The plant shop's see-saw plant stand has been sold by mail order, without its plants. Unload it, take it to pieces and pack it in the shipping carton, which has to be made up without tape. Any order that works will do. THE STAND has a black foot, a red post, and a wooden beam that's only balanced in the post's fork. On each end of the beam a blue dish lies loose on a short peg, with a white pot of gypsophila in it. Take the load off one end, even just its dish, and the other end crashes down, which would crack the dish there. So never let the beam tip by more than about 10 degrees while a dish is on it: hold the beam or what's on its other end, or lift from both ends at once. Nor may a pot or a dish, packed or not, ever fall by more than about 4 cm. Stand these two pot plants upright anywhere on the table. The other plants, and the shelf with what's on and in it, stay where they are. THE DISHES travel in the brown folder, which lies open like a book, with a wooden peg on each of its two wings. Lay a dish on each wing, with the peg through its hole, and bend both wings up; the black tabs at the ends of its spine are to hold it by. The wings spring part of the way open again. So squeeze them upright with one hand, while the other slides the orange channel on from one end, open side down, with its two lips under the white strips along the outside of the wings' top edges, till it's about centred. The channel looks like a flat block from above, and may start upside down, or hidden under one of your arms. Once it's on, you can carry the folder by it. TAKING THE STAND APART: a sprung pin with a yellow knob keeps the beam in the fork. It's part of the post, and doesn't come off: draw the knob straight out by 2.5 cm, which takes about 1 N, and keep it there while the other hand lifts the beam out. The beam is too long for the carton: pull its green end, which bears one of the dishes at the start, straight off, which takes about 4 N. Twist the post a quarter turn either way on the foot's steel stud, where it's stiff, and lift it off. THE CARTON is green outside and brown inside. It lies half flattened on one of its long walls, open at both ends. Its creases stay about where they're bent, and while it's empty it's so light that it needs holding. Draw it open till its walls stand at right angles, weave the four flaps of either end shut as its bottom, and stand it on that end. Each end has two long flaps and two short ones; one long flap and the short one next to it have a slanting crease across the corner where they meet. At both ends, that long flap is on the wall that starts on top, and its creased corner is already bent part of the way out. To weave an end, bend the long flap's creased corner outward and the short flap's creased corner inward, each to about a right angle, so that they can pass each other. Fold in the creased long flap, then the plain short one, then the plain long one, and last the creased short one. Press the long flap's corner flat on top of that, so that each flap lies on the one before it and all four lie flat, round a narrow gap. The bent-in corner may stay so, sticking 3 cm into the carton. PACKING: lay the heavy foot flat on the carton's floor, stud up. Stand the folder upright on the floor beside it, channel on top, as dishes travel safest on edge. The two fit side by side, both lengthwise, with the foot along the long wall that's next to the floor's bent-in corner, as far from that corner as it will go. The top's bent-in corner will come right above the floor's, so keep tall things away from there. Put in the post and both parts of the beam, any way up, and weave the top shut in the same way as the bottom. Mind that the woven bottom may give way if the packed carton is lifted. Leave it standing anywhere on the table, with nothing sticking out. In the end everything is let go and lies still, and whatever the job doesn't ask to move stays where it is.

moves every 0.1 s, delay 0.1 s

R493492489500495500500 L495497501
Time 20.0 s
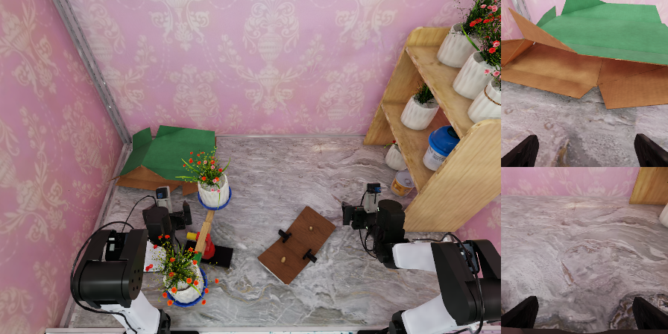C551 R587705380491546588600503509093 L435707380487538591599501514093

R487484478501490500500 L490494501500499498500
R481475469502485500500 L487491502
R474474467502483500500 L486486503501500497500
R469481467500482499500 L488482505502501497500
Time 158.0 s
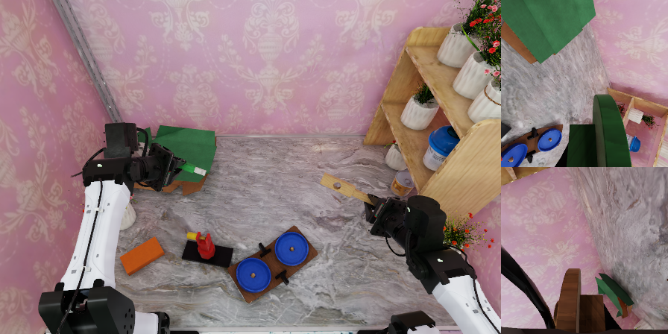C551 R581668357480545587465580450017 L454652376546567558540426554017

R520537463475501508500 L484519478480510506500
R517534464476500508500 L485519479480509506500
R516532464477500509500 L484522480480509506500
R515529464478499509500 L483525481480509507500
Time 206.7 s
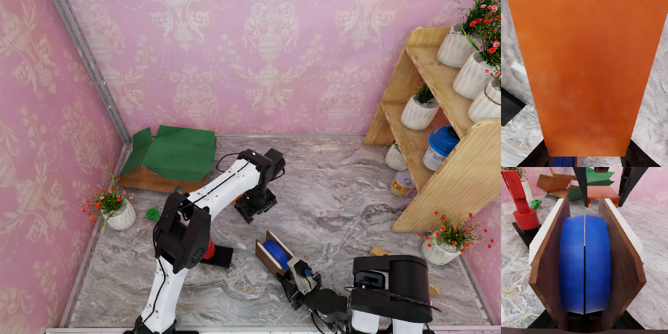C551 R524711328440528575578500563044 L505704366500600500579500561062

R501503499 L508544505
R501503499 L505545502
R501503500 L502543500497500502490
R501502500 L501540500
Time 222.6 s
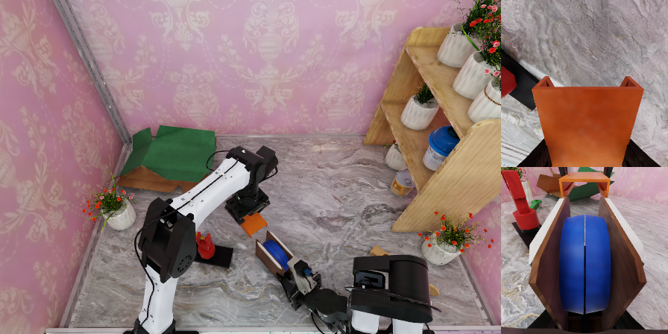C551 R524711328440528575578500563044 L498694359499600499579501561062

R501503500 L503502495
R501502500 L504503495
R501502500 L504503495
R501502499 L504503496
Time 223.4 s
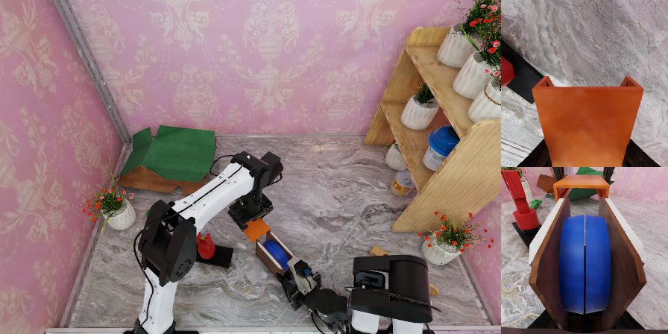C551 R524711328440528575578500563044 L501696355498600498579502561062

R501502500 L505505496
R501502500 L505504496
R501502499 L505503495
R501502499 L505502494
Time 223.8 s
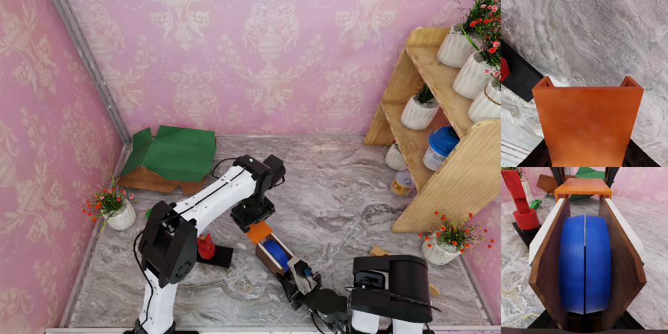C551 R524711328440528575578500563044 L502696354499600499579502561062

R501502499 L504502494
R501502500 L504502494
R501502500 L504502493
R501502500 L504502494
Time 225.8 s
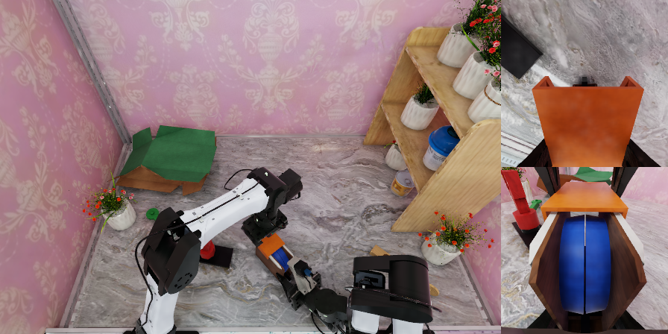C551 R524711328440528575578500563044 L510696345499600500579501562062

R501502500 L504501492
R501502500 L504501492
R501502500 L504501492
R501502499 L504501491
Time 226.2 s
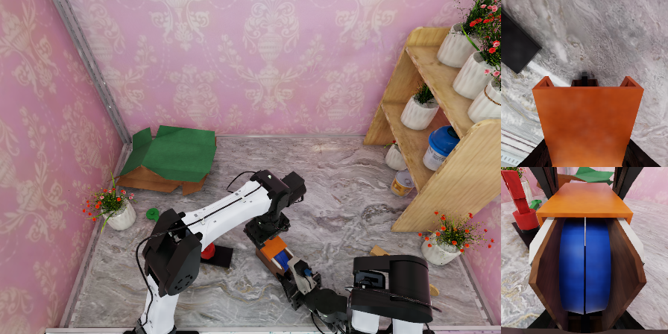C551 R524711328440528575578500563044 L512696343499600500579501562062

R501502499 L504501491
R501502499 L504501491
R501502500 L505501491
R501502500 L504501491
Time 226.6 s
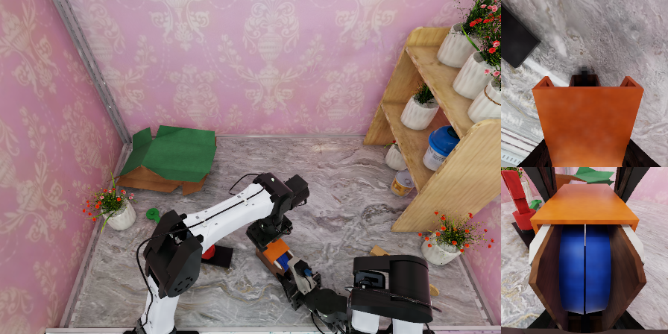C551 R524711328440528575578500563044 L513696341499600500578501562062

R501502500 L504501491
R501502500 L505501490
R501502500 L504501491
R501502500 L505501490
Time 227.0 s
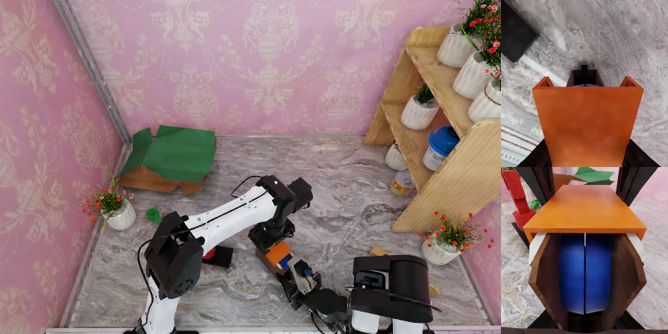C551 R524711328440528575578500563044 L515697339499600500578501562062

R501502499 L505501490
R501502499 L505501490
R501502499 L505501490
R501502500 L505501490
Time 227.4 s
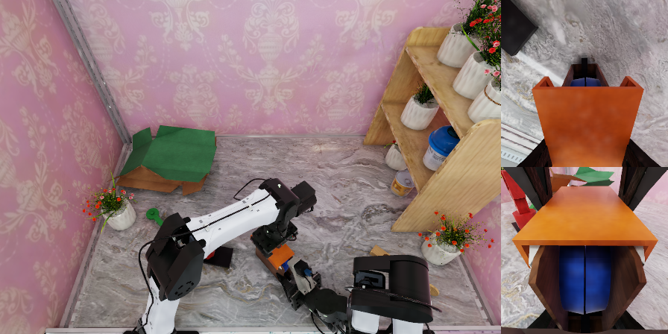C551 R524711328440528575578500563044 L516697337499600501578501562062

R501502500 L505501490
R501502500 L505501490
R501502499 L505501489
R501502499 L505501490
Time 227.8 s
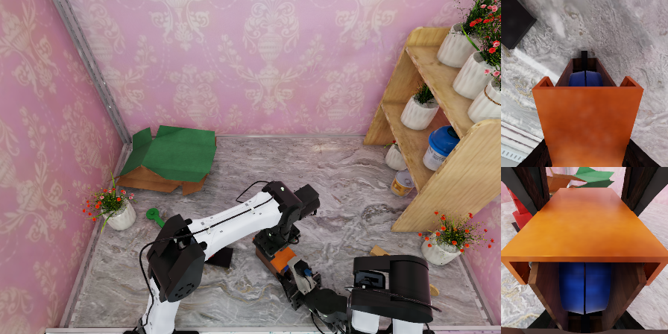C551 R524711328440528575578500563044 L518697336499600501578500562062

R501502499 L503501492
R501502500 L502501494
R501502500 L501501495
R501502500 L500501496
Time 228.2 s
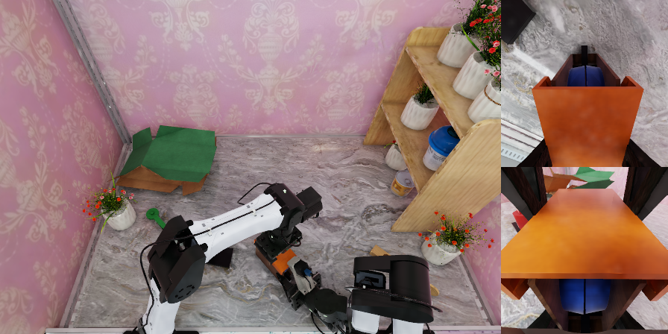C551 R524711328440528575578500563044 L519697334499600501578500562062

R501502500 L500501496
R501502500 L500501496
R501502500 L500501496
R501502499 L500501496
R501502499 L500501496
R501502500 L500501496
R501502500 L500501496
R501502500 L500501497
R501502499 L499501497
R501502500 L499501498
R501502500 L499501498
R501502500 L499501498
R501502499 L498501498
R501502499 L498501498
R501502500 L498501499
R501502500 L498501499
R501502500 L498501499
R501502500 L498501499
R501502500 L498501499
R501502499 L498501499
R501502499 L498501499
R501502500 L497501500
R501502500 L497501501
R501502500 L496501501
R501502499 L496501502
R501500500499500499514 L496501502
R501499500499500499512 L496501502
R500494500500501500525 L496501503
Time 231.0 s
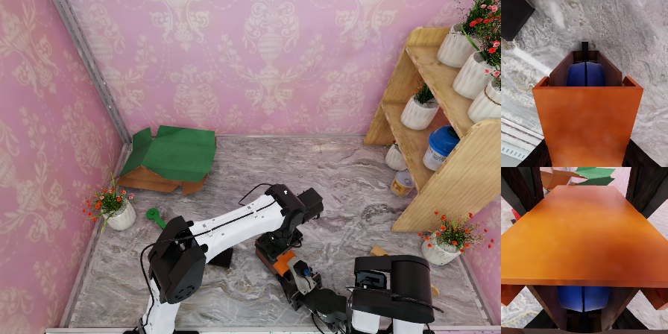C551 R525714328441533574578497563056 L519697333499600499579501561062

R497484501502501504517 L497501504
R503477493500501505511 L498501504
R510473484498501503500 L498501503
R519471478497502501500 L498501503
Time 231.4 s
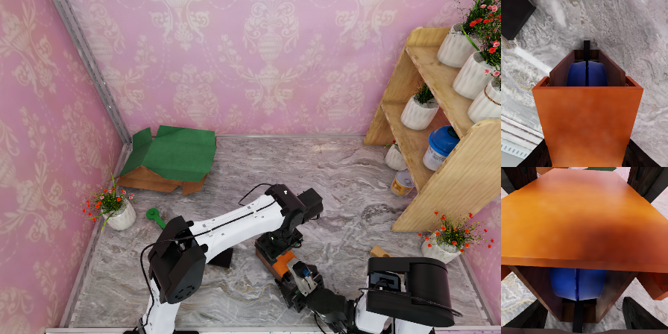C551 R526713326441536573577497564074 L519697333499600499579501561062

R526476479496504497500 L498500503
R537485491498509490500 L498500504
R546490501501512484500 L498501504
R549489508503513481500 L498500504
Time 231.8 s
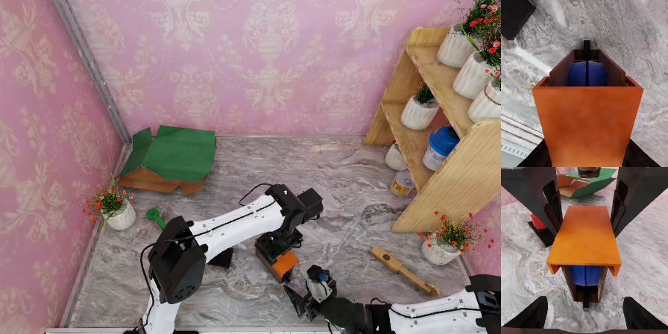C551 R534702319442538572578500562074 L519697333499600499579502561062

R534490508504510485500 L498500503
R532484509505510486500 L498500503
R533479510505510486500 L498501503
R537469511506511488500 L498501504
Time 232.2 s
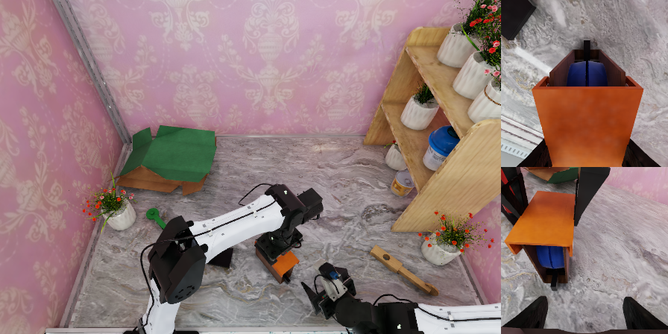C551 R544701320454545577581487557074 L519697333499600499579502561062

R527468511506509495500 L498501504
R530471511506510493492 L498500504
R534473512506510490492 L498500503
R537464513507511491495 L498500503
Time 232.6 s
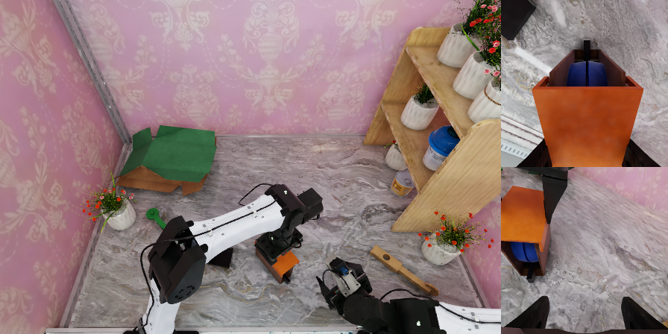C551 R553695322464547580583477551069 L519697333499600499579502561062

R527467511507509495500 L498500503
R529467510507508493494 L498498504
R532468510506508491494 L499496504
R537461513507510491500 L499494504501499499490
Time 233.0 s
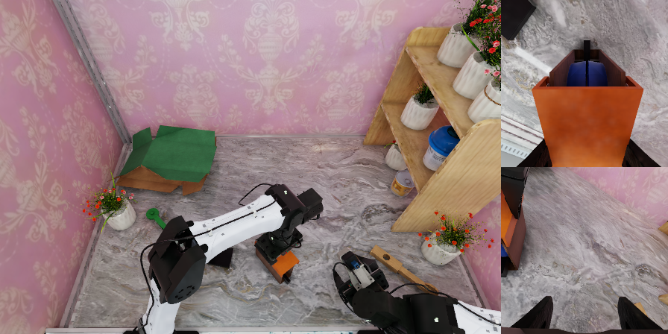C551 R563689324475549584584467544063 L519697333499600499579502561062

R527465511507507495500 L499494504
R527467510506506493494 L500490504502500499490
R529466509506506492494 L500486505502501498490
R533460510506507492500 L500482505502502498490
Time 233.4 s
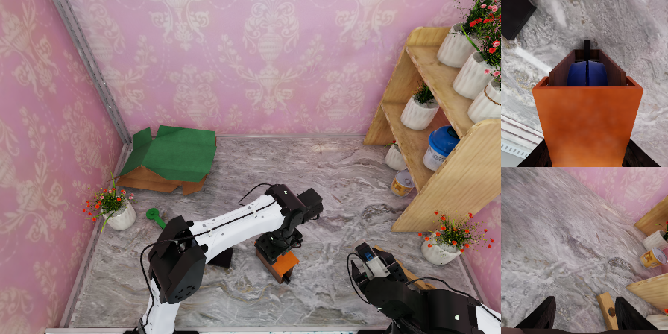C551 R574682327488549586583457535057 L518697333499600498580502561062

R521466508506504495500 L502482506503501497490
R521468508505502494495 L505478506503506496490
R522467508504501492495 L509475506504511495490
R529460510505503492500 L511471505505515495490
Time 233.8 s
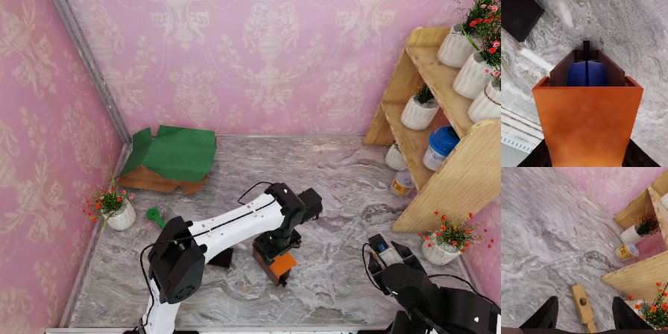C551 R585676329502549587581448527053 L517695331497600496582505557062

R516462509506499495500 L510475505505512495490
R511462510506496494494 L509482503504512496490
R511459513507494493494 L509487501504513497490
R521452516509498491500 L511487501504515497490
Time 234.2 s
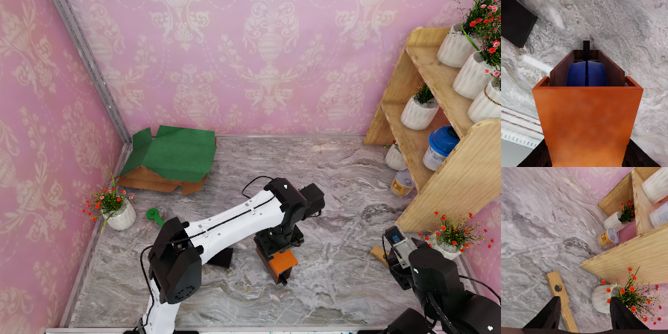C551 R598671329517553583578441521046 L518690331497600497589504545062

R510455517510495493500 L513487503504512496490
R506455520509491490500 L514488504505512495490
R510453521508491489500 L514491502504513496490
R525447521509497486500 L515493501504514496490
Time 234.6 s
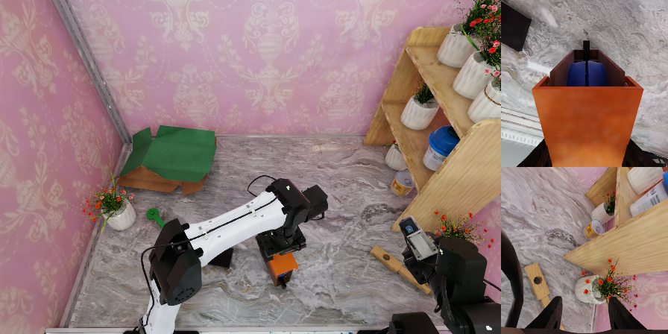C551 R607666330526554580575437518046 L519689329497600497594503534062

R516451520511495487500 L514493502504512496490
R514451521510492486500 L516493502504512496490
R519449521509494484500 L517493502504514496490
R532444520509500482500 L518494500504516496490
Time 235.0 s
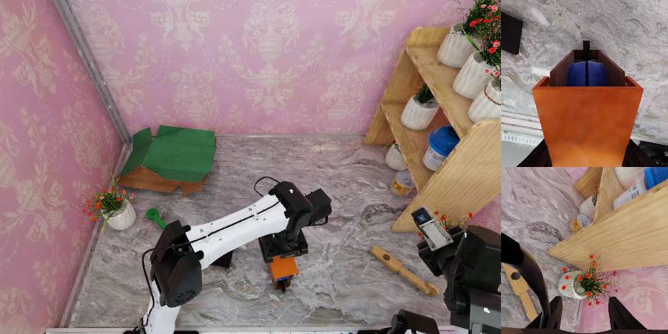C551 R613660332531554578572432517046 L520688327497600497597503523062

R523451519509498483500 L517496502504513496490
R511460516510495486500 L518498500504516497490
R503465513511495489500 L520498499503519496490
R502466511511496490500 L523498496503524496490
